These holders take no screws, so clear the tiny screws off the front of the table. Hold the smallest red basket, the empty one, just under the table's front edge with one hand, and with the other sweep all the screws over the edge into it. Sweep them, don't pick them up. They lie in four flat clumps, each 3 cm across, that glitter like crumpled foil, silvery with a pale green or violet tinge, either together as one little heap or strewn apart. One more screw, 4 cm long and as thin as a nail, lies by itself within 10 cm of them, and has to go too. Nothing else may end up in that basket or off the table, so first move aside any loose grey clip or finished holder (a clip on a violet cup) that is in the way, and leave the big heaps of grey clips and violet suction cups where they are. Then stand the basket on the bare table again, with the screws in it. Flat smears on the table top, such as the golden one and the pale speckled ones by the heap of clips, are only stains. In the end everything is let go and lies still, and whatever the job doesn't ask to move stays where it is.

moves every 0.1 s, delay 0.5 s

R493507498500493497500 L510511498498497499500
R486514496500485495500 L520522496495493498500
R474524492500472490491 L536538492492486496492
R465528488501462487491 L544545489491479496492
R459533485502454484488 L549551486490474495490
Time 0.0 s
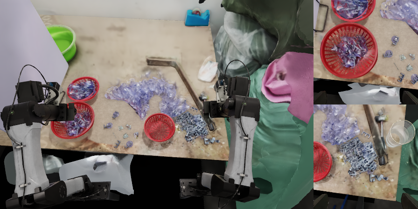C560 R565667343493589545600504508093 L402664337498587550600499506092

R459535485502451483492 L548554488490469495494
R459537485502450482489 L548555489490467495492
R460537486502449481492 L549558490489466494494
R460537486502449481489 L551561490488466494491
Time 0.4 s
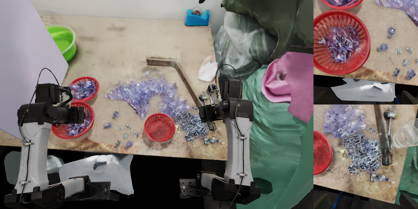C560 R560675341490591540597500525087 L412675335500592540600497507087

R461537487502449482492 L553561489487466494494
R461538487502450482489 L553560489487467494492
R461541488501450482493 L554559487487469493495
R463541488500451482490 L544546488489474494495
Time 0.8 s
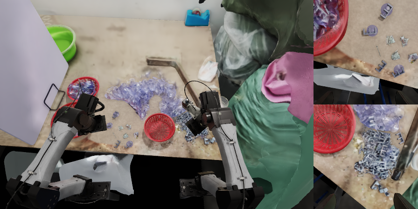C560 R544688336485594532570487570072 L431695330496597525596496527075

R465539489500453483493 L534534488490479495500
R473530491501462486494 L520517493495485496500
R481522494501470489500 L512508496497491497500
R490511498502482494500 L507502498499495498500
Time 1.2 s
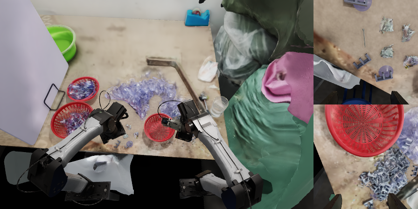C560 R529702331486596524520479596058 L449716326495599510585499552064

R495504500502490497500 L505502498499497498500
R498501501502495499500 L505502499
R498500501501497499500 L505502499
L504502499
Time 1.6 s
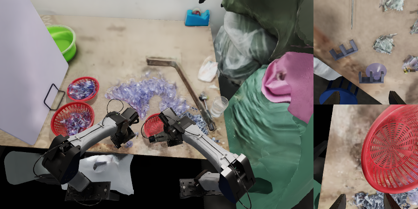C560 R517715326491598516472482594048 L458726323497600500574502567061

L502501499
hold
hold
hold
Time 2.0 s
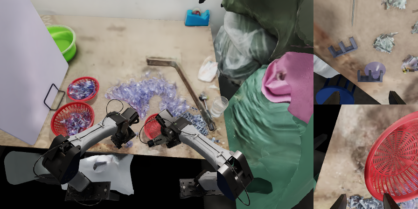C560 R516717326493598516462482591048 L459726323498600500572502570061

hold
hold
R496512502 L501511500
R493525504499500499500 L503521500499500501500
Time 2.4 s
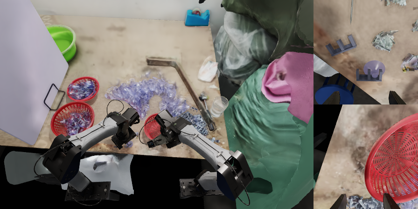C560 R515717326494598516460483590048 L460727323499600499571502570061

R496535501497500497492 L502527497498500502500
R500536499496501497492 L500526497
R501528500498501499485 L499519498
R501523501499501500489 L499514499500500500500
R502514499499501500495 L499507499
R504507497 L499502499
R504503497
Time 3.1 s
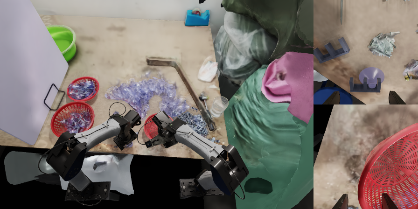C560 R512724328493598517459482589042 L461733323499600499572501570061

R503502498
R503502498
R503502498
R503503498499501500477 L500500500500500500470
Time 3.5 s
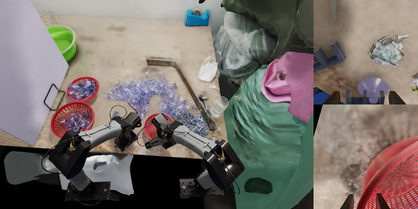C560 R511730329493598518459481589030 L461738323499600500572501570061

R503503498499501500477 L500500500500500500470
R502502498500501500491 L500499501501500500486
L501498501501500500495
R501500499 L501489501501500500495
L501480501
R501491499 L502475503502500499506
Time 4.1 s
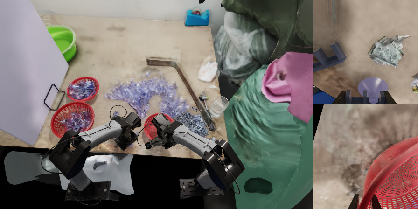C560 R512730329494598517459482589013 L461738323499600500572501570040

R501483499 L505472508504500498500
R500475501 L506475509505500497500
R496469505 L506480509505500497500
R491471510504500504500 L505484509505500497500
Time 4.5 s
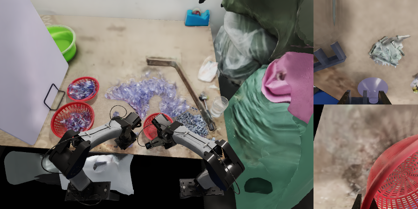C560 R512731329494598517459482589010 L461737322498600498572503570035

R489475512505500505500 L505485508505500497500
R490481511505500504500 L505485508505500497500
R491483510504500504500 L505485508505500497500
R491483510504500504500 L504487507504500498500
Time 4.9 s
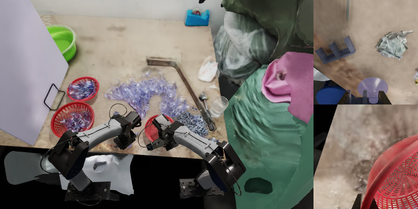C560 R514729326497599513459487590010 L460734322496600496572505570035

R491483510504500504500 L502492504
R493486508504500503500 L500498502
R496492504502500502500
R498496501
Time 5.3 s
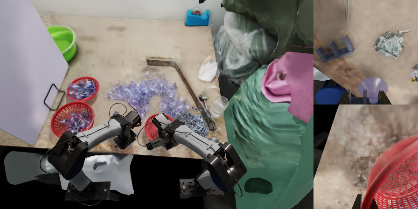C560 R514727326497599514459486590010 L461733322497600498572504570035

hold
hold
hold
hold
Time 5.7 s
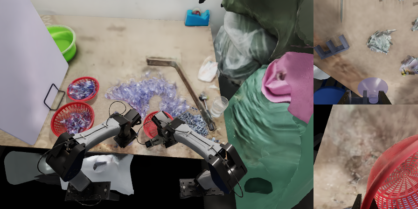C560 R512723328494598517459482590010 L462730324499600500572501570035

hold
L497506511498500501500
L494511522496500503500
R494497487501501501500 L491515541495500503500
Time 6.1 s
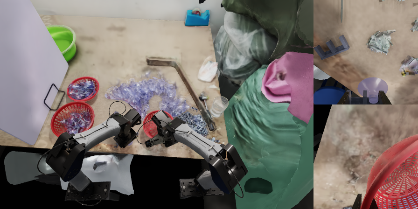C560 R512723329494598517459482590010 L462730324499600500572501570035

R488494473502502502500 L485520552494501504500
R479497451501503501500 L485517560495503503500
R478506435499506498500 L486515562496504502500
R480517425497510494500 L486514563497505501500
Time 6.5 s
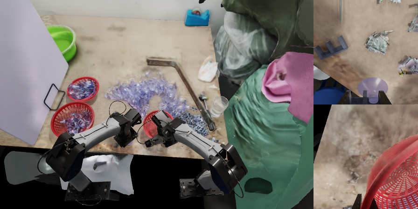C560 R512723329494598517460482590010 L462729326499600501571500570035

R483520425497513492500 L485515562497505501500
R483519429499515492500 L486511559499505501500
R481520432501516492500 L488508557500504500500
R475515435504517495500 L491511540502504500500
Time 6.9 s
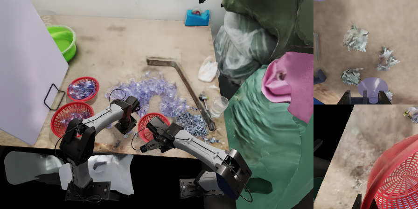C560 R504718319489597519458478588010 L460732344497600497569504572035

R471511435506517498500 L493519525503503499500
R478530450505515500500 L494525509500503500500
R485550465505513501500 L495529502498503500500
R498570487505510499500 L494529496495502501500
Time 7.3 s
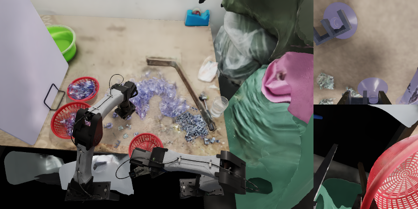C560 R496722291496599515457485589010 L457731365497600498570504572035

R514583500505507494500 L493528493494502502500
R523583508505504492500 L493525494494501502500
R524576509505502492500 L493524494494501502500
R519557508505500495500 L493524494494501502526
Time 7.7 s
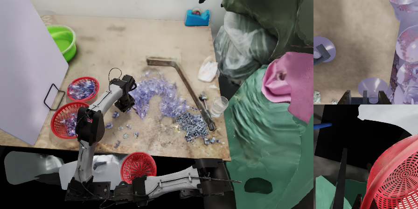C560 R485727269498599516465484592010 L456731375499600505571497571035

R517543507504500496500 L493523494495501502526
R514524507504500498500 L494513495495501501513
R514513507504500497500 L496498497497501500500
R516510507504500496500 L499483500
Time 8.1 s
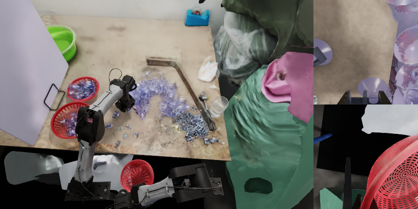C560 R482750265496599516473483595010 L456732375499600506571497570035

R515510507504499496500 L501472503
R516509517504499496500 L502467499503500498500
R517510528504499496500 L501466492503500498500
R518509535504499496500 L498466469503501498500
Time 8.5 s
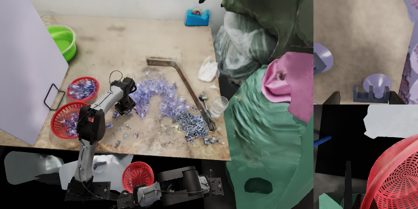C560 R481759265494599516474483595010 L455736374497600501571501570060

R517507537504498496500 L495463450504501498500
R515505525504496497500 L494477443505505497465
R512504514504496498500 L498495444504510496465
R512504508504496498500 L502510451501510497472
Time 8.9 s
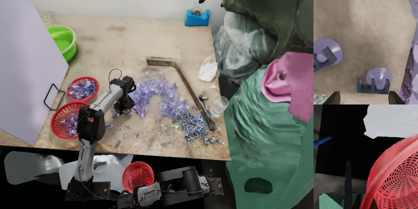C560 R482760266494599516474483595010 L454733372496600498572504570060

R512504507503497497500 L504514460500509497488
R513504507503497497500 L509511476502506496495
R513504507503498497500 L512507486503504496500
R510503506503499498500 L512505494503502496500
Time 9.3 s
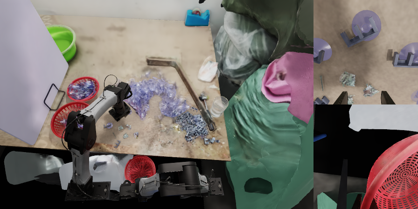C560 R483761275495599516476483596010 L450729356496600498573504568034

R505501504 L510504497502501496500
R502500503 L508500498502501496500
L507498498502500497500
L506498497
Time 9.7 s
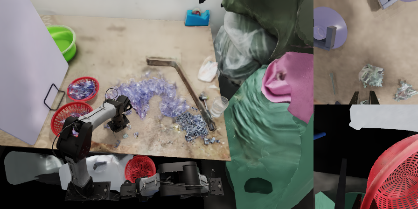C560 R484761275496598517473483595010 L449737344496600497578505562014

L506498497
L506498497
L506498497
L506498497
